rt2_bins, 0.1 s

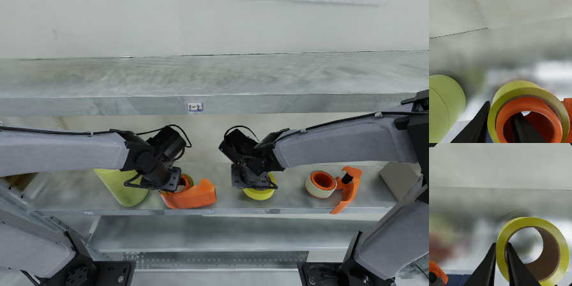R 262 -97 50, 43 0 -90, 0 -100 0, 18. L 243 149 53, 32 -4 -95, -16 -99 -2, 33. Camera -90 -5 557, 72 2 -69, 1 -100 -1

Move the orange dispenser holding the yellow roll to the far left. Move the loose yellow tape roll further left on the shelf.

0 128 127 128 128 129 128 255 128 128 128 128 128 128 254
